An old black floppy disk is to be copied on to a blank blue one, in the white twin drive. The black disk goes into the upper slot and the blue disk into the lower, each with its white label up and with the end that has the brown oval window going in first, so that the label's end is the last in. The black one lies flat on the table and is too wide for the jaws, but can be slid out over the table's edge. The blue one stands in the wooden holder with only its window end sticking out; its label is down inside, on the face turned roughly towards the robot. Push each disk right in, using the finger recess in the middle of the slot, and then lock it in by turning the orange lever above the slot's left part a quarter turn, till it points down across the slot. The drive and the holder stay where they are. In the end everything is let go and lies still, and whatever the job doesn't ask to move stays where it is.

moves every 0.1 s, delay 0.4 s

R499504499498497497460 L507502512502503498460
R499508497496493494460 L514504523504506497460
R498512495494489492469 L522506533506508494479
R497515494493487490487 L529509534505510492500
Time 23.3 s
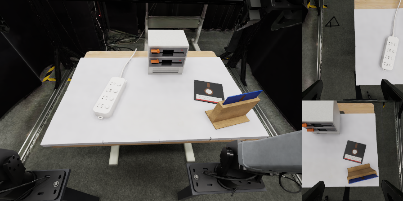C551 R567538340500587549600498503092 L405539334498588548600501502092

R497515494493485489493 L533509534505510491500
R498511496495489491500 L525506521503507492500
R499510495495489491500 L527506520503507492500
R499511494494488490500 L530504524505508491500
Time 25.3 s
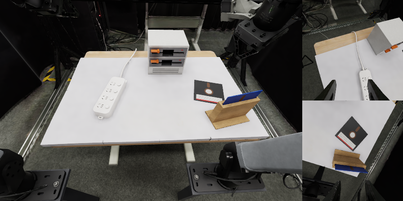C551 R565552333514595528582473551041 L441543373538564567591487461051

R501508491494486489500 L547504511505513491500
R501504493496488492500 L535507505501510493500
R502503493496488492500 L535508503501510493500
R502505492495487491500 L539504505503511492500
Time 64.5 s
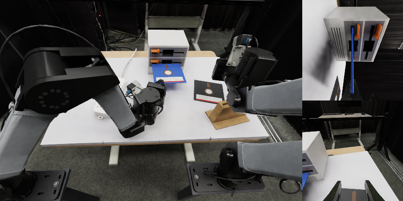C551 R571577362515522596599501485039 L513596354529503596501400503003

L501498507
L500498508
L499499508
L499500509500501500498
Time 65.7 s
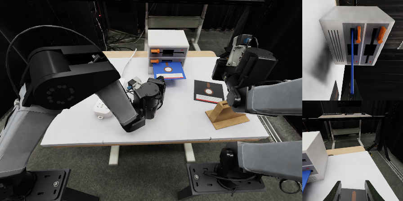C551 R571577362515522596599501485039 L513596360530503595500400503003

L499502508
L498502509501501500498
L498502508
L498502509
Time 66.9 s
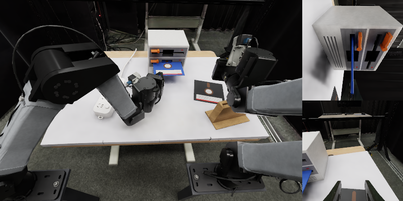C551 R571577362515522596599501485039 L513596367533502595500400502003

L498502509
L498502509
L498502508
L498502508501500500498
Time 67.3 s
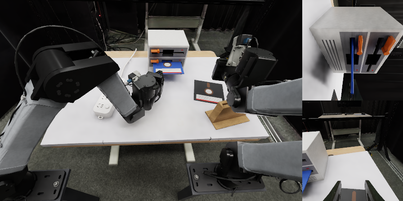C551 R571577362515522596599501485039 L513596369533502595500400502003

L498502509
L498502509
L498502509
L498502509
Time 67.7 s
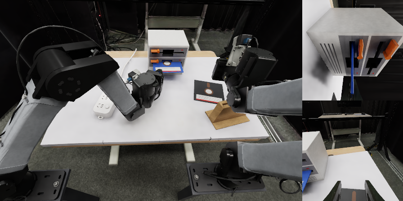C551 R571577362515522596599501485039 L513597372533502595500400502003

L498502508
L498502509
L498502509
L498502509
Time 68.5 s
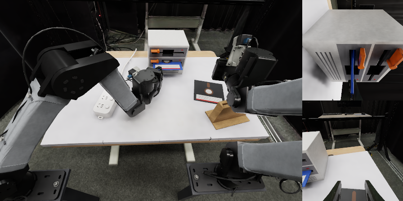C551 R571577362515522596599501485039 L512597377533501594500400501003

L499502501
L499502501
L499502501
L499502501
L499502501
L499502501
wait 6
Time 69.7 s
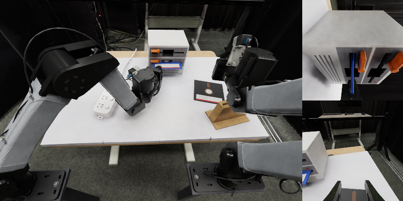C551 R571577362515522596599501485039 L512597378533501594500400501003

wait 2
R500500500500500500460 L500501499500500500520
R500500500500500500460 L500501500500500500520
R501500500500500500485 L500501499500500500513
L501497499
L502495499
L502495499
R490505502 L502495491
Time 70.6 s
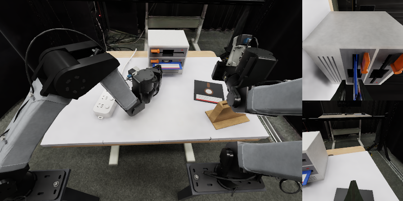C551 R571577362515522596599501485000 L512598378532501595501400501021

R479510504 L502495483
R469518506 L493485480502497503500
R468524505497503501500 L484475480503493507500
R473523503497505501500 L481464481504491508500
R475521502497506501500 L477456488505489510500
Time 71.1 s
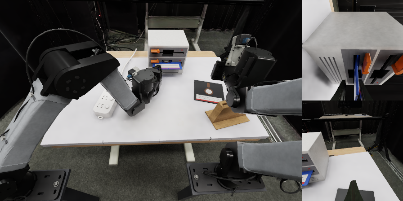C551 R568576362513521597599501487000 L511598378532501595500400501021

R474521502498506500500 L474451493505488512500
R476519503498506500500 L474453496505489512500
R475518503499506500500 L474457500505490514500
R473513505501507501500 L473454504505490514500
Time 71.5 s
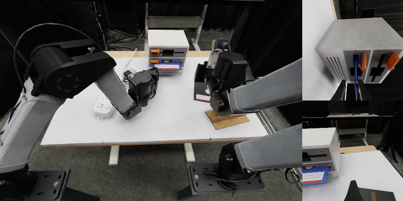C551 R555582364509522597600501491000 L507597374527504596507400502021

R473510507502506501500 L473457506504491514500
R472509507503507502500 L474467508502492515500
R470511506503507502500 L476474509501494517500
R471511506502506501500 L479476510501496516500
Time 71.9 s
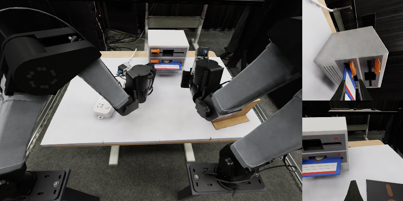C551 R543590364509525596600499491000 L501591374519507598521402503021

R472512508503506501500 L479472517500497517500
R471511510504506502500 L480470522498499519500
R481509513503505501500 L481466529497502518500
R493503515502505501500 L483463532497505517500
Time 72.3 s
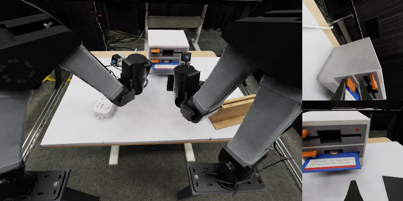C551 R531595364509525596600499491000 L494587378511513599537408508021

R500497517502505502500 L482463532497508516500
R500498518502504502500 L482463531496510516500
R501501513501503501500 L491463520499509510500
R504503509 L489458517500510508500
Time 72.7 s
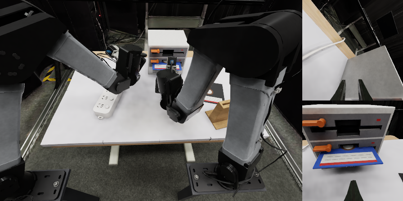C551 R522599367511524597599499489000 L485590386502526596558421520021

R503502507 L484457516498511509500
R502501507 L483456516499510508500
R502501506 L478448514501509507500
R502501506 L478445509501510507500
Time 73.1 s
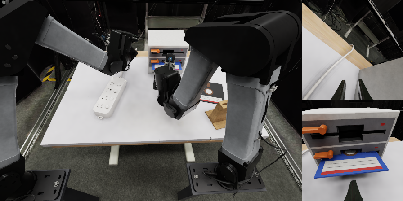C551 R521598370512522597599501488000 L476590396501539592571435527021

R502502506 L478443506501510507500
R502502506 L486445506505509504500
R502502506 L491447502507508503500
R502502506 L494453497506507503500
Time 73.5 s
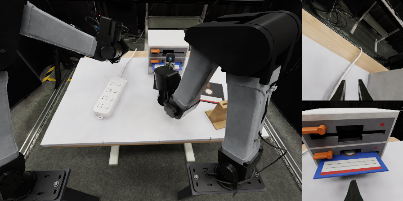C551 R521598370512522597599501488000 L466588400501550587579446530021

R502502506 L492455495505506503500
R502501505 L492454497506505503500
R502500503 L494455498507504502500
L497457498508504502500
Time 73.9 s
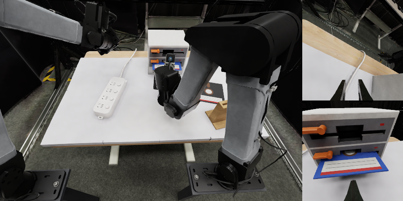C551 R521598370512522597599501488000 L458582402503553585583451528021

L497458498507504501500
L497459497507503502500
L496459497507503501500
L497458498507503501500
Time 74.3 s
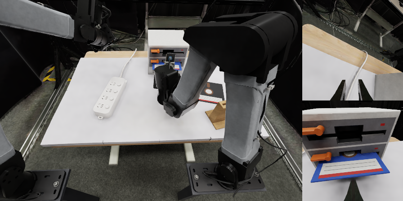C551 R521599371513522597599501487000 L455579401503555583585454527021

L499460498508503501500
L501462499508503500500
L503464499508503500500
L503465499508502500500
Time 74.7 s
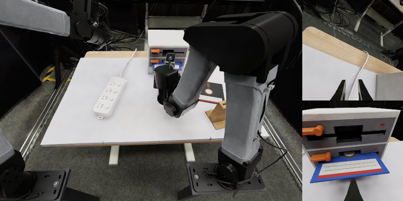C551 R521599371513522597599501486000 L453577400503556583586456526021

L503465499508502500500
L503465499508502500500
L503465499508502500500
L503465499508502500500
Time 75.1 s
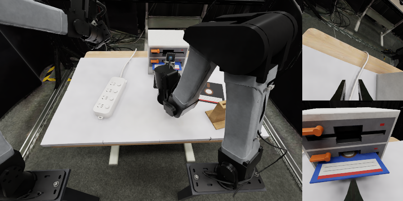C551 R521599372513522597599501486000 L452576400503556583586457526021

L503465499508502500500
L503469499507502499500
L503480500504501500500
L503492500
L502500500
L502502499
L502502499
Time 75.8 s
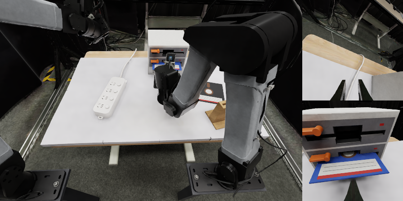C551 R522599372514522597599501486000 L452569400504551586586455522021

L502502499
L502502499
L502502499
L502501499
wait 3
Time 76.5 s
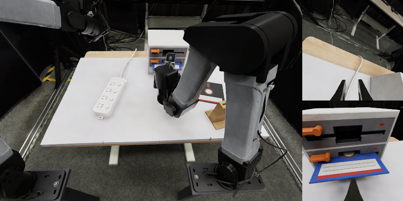C551 R522599372514522597599501486000 L452567400504550587587455522021

R500500501
R501501502
R501501505500501500500
R501501507
R500499506
R501499506
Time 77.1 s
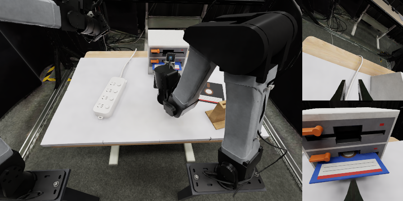C551 R522599372514522597599501486000 L452567400504550586587455522021

R500500507
R499500506
R498501506
R497501507
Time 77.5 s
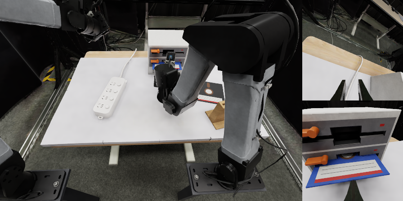C551 R522599374515522596599501484000 L452567400504550586587455522021

R497501507
R496500507
R496500508
R496500507
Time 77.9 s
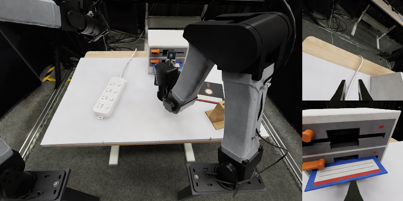C551 R523599375517521596598501483000 L452567400504550586587455522021

R496501508
R495501508499497499500
R495501507499497499500
R496500507500497499500
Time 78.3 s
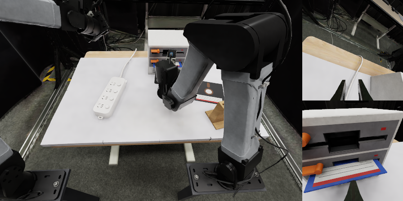C551 R523598378517521596598502482000 L452567400504550586587455522021

R496501508500497499500
R496501507499497499500
R496500507500497499500
R496499508500497499500
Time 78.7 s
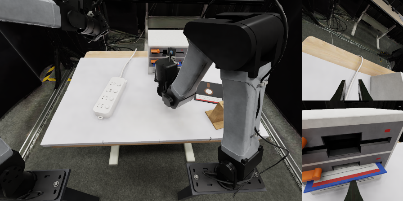C551 R523599380517522596598502482000 L452567400504550586587455522021

R496500507500497499500
R496499508500496499500
R496500508499496498500
R496500507499496498500
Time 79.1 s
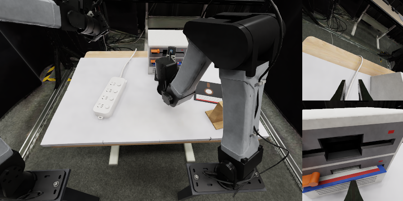C551 R524599382517522596598502482000 L452567400504550586587455522021

R495500508499497498500
R495501508499497498500
R495501507500497498500
R496501507500496498500
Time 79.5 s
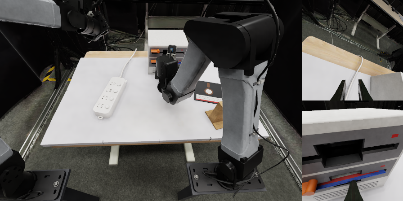C551 R524598385517522596598503482000 L452567400504550586587455522021

R497501508499497498500
R500500500500500500500
hold
R499500499
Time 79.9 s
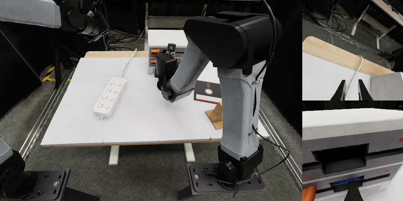C551 R524598387517522596598503482000 L452567400504550586587455522021

R499500498
R499500497
R499500497
R499500497
R499500490
R499500484
R498498475
R495493469502501500500
R480478476506502500500
R470468485509505499500
R466463491510507499500
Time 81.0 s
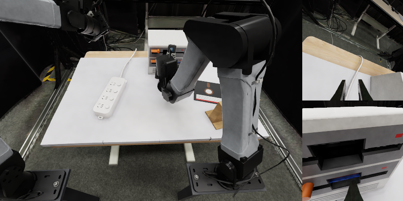C551 R525600385519523596598501481000 L452567400504550586587455522021

R466459495511509499500
R469462496510509498500
R471467497508510497500
R481482501504507496500
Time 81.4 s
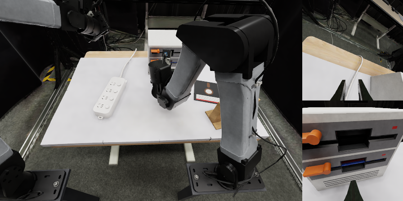C551 R518598379520520596598500479000 L452567400504550586587455522021

R491497503501505496500
R498507504499503496500
R498506503499501496500
R497504503
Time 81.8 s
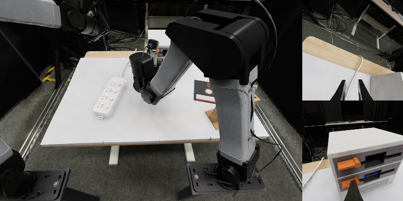C551 R507586379527509596596504472000 L452567400504550586587455522021

R496503504
R496503506
R497503507
R498501506
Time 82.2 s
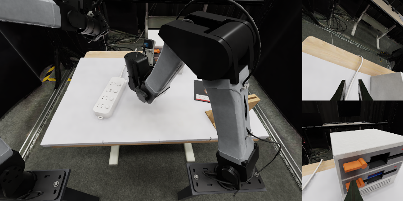C551 R505587380531509595595502469000 L452567400504550586587455522021

R498500504
R497499502
R496499501
R497499501
